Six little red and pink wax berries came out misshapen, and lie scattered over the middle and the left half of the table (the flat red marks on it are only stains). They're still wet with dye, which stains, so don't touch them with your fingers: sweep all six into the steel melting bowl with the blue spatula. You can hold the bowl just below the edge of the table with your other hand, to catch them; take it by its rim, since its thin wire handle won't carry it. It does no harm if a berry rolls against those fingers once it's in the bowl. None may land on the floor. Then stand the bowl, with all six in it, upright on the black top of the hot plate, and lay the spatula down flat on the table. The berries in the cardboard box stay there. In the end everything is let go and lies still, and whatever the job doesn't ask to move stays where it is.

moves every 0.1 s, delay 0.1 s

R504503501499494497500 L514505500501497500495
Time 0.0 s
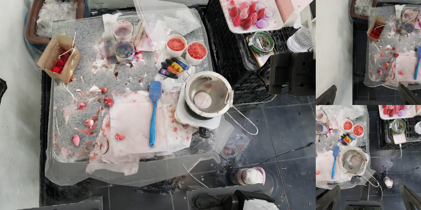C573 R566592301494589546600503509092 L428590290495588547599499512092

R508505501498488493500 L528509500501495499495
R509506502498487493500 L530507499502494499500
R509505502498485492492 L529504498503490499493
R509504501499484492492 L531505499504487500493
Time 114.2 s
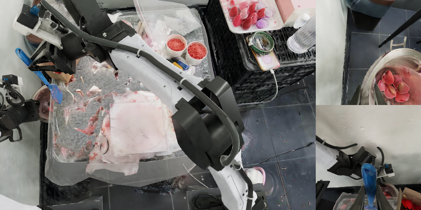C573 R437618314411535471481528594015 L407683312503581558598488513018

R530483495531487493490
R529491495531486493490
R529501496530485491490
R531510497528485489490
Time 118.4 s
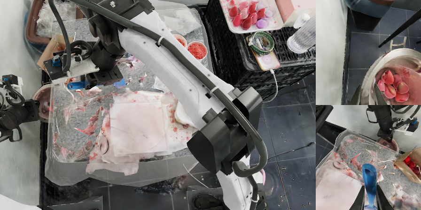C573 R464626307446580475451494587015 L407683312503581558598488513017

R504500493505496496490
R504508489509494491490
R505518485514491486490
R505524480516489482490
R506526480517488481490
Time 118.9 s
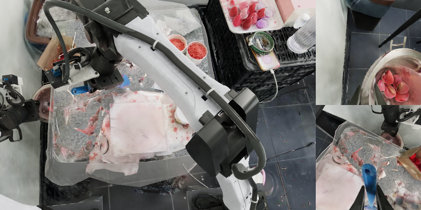C573 R465633303458588479444494583015 L407683312503581558598488513017

R509525485519488481490
R513526489519488481490
R515526491519488481490
R517527492519488480490
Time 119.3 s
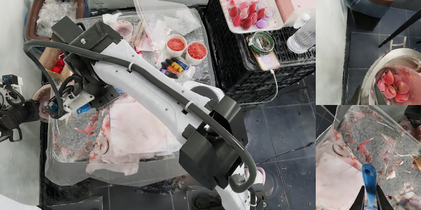C573 R467644299479597489433494574015 L407683312503581558598488513017

R519527493520488480490
R521527495520487480490
R523527496520487480490
R523524499519488481490
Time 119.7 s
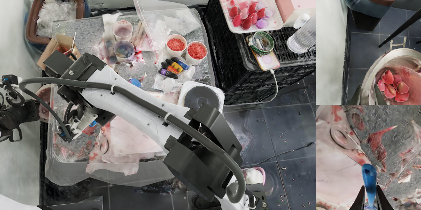C573 R472656296499600503424497565015 L407683312503581558598488513017

R522522500517489483490
R517516502514492487490
R513513502510494490490
R508511502507496494490 L494498494502499504490
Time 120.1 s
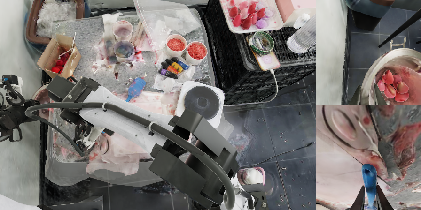C573 R477663295510598515419500559015 L407683312503581558598488513017

R506513500504496496490 L488496488504497509490
R506510498502497496490 L484496480505496513490
R505507497501497496490 L483496472503495514490
R504505497501497496490 L477491472504495516490
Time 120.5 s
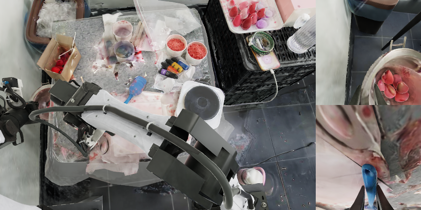C573 R477665296511598518418498558015 L405683310496578563599494513017

R504505496501497496490 L475486475505495518490
R504505497501497496532 L478482476504495517490
R504504497501497496532 L482479476503495516490
R504504496501497496523 L486470481502496512490
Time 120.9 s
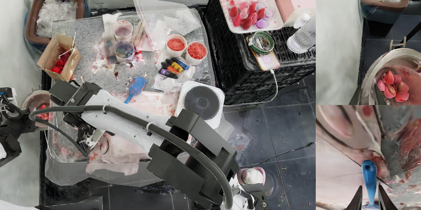C573 R477665296511598519418499558043 L400680303481571567598509518017

R504504496501497496500 L489463486501497508490
R504490496501497496500 L491458490501498506490
R504476496501497496500 L492457492502498505490
R502458497502498498500 L491457493502498505490
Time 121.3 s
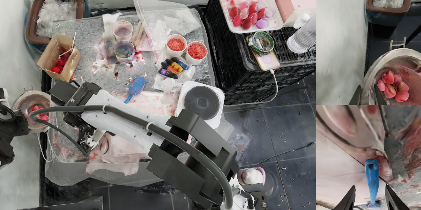C573 R479665296514597518418501557043 L399671301478571567597512519017

R498443500503499502500 L491455497503499505490
R514440497504502504500 L491452500503500504490
R528442495504506505500 L491449502504500504490
R539454492503508504500 L497454505504502501490
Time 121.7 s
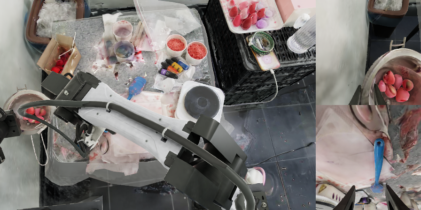C573 R482647294514597518418501558044 L399659298478574564597512519017

R544469492501510502500 L503460508503503499490
R544479492500510500500 L508465508501504497490
R531488493499507499500 L505473507502503499490
R530486492499507500500 L508472511503504499490
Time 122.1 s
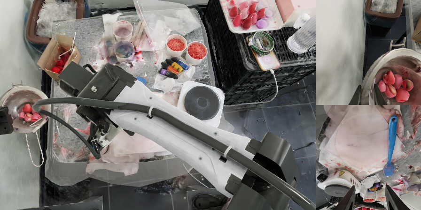C573 R495638293513597519424498565044 L401651298484576562598508516017

R534484491499508500500 L514472511502505496490
R541480489499510501500 L519470512501506494490
R529484492500507502500 L512472511504504497490
R529485491499507502500 L512471512504503496490
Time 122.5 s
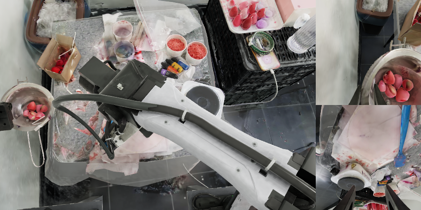C573 R505632291513597518430496571044 L407647300492580560599501511017

R531487489498507500500 L514473509502503495490
R534486489497508500500 L516473511502504494490
R528486491499507501500 L513474511503504495490
R524490492499506501500 L512477509503503495490
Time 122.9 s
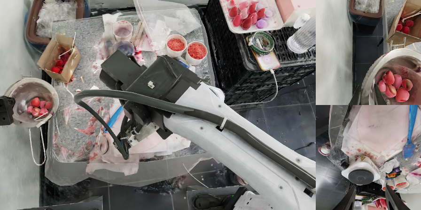C573 R514626289514598516435496576044 L411642302500582558600495507017

R521494492498505501500 L511480508502503496490
R518496492498504500500 L510482507502503496490
R515496492498503500500 L508484507502502497490
R513497492498502500500 L507487507502502497490
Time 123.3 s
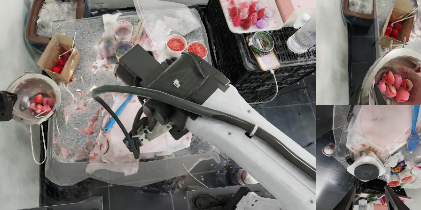C573 R518624288513598516438495578044 L414638303505582557599491505017

R513498493498503500500 L507489506502502497490
R513498493498502499500 L507490506502502497490
R513498493498502499500 L507490505501502497490
R511499494 L506491505501501497490
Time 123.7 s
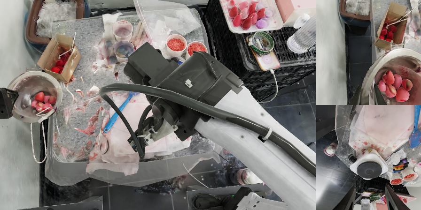C573 R521622287513598515440495580044 L416636303508582556599488503017

R509500494 L503492505
R507501494 L502494504
R506502494 L502495503
R505502495 L502495503
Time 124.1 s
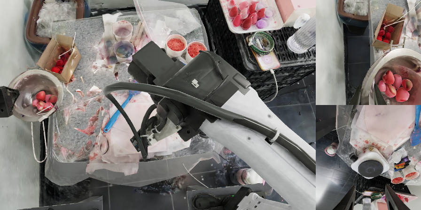C573 R522621287513598515441495581044 L417635304509582557599487503017

R505502495 L502495503
R505502495 L501495503
R505502495 L501495503
R505502495 L501496503
R504502496 L501497502
R502501497 L501497502
R502500498 L501497502
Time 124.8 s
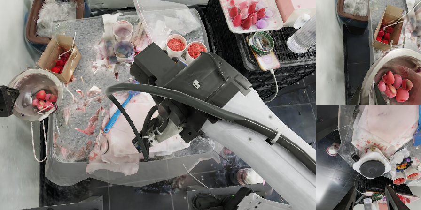C573 R523622286514598514441496581044 L417635304509582557599487503017

L501497502
L501497502
L500498502
hold
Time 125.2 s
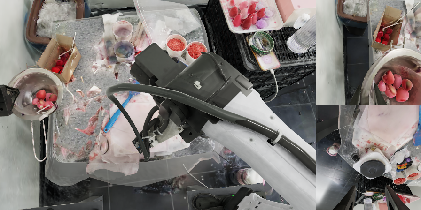C573 R523622286514598514441497581044 L417634304510581557599486503017

hold
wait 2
R515499501499506501500 L515499502499504499490
R529497503499513503500 L529498504498508498490
R524497502500511502500 L525498503498507498490
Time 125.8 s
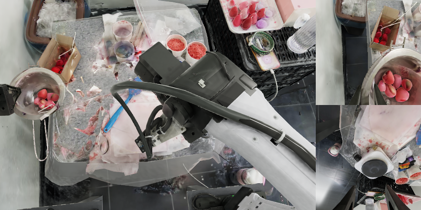C573 R526622286514598512445497583044 L420634305512582556599485500017

R524496502500511503500 L526497504498507498490
R528497502498512503500 L531496505498507497490
R531498502498514503500 L534497505498508497490
R530497502499513503500 L535498505497508496490
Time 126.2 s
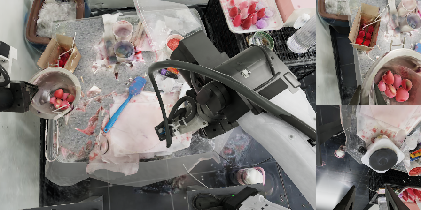C573 R537620287513599510459496591044 L431633307520583553598482490017

R532497502499514503500 L537498505496509496490
R530497503499513503500 L535498505497509496490
R531497503498513503500 L536498504498508497490
R532497503498513504500 L538498504498508497490
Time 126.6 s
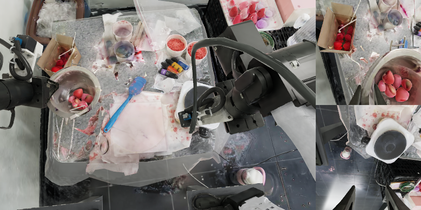C573 R549619288511599507476496597044 L444632308529583547595478480017

R529497504499512504500 L536499503497507497490
R530495505500512504500 L536499503497507498490
R531493505500513504500 L537500503497507498490
R529492507500512503500 L534500502498506499490
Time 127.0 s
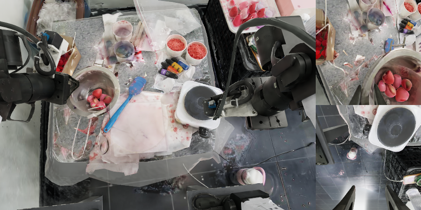C573 R561619288509600502494498600044 L457632310536583541592475470017

R529491510501512503500 L534500502498505499490
R532493511500513504500 L535500502499505500490
R530495511500512504500 L533500503500504500490
R530495514500512504500 L533500503500503501490
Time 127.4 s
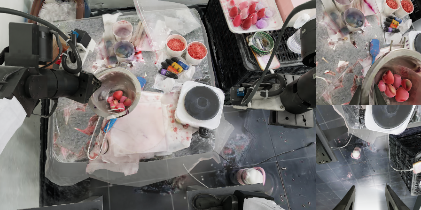C573 R573616288506600501512499599044 L471631310542583536588472462017

R531494516499513504500 L533500504500503502490
R529494517499513503500 L531500505501503502490
R526495517500512503500 L531501506501503502490
R525494517500511503500 L533500506501503502490
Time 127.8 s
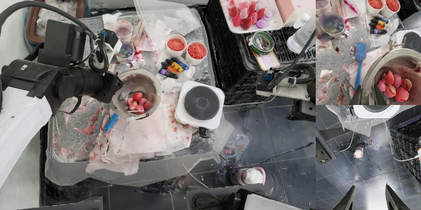C573 R585615291502600498529501596044 L486631310545583532584472455017

R522495516500511503500 L531500506501503502490
R514498514500507502500 L532500506501503502490
R506500510501504501500 L533500506501503502490
R502499508 L531500506501503502490
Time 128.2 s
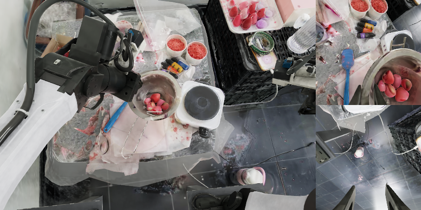C573 R590614293500600498536502593044 L499631311547584528581472448017

R502499507 L532500506502503502490
R502499507 L533500507502503502490
R502500507 L531500506502503502490
R502499507 L533501506501503502490
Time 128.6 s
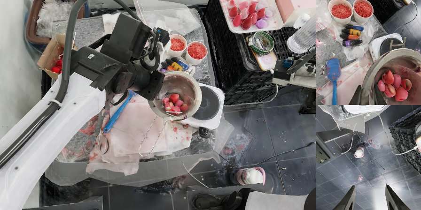C573 R590614293500600498536502593044 L510631311549584525577472443017

R502499507 L533502507501503502490
R502499507 L529503506501503502490
R502499507 L523507505501502502490
R502499507 L517509505
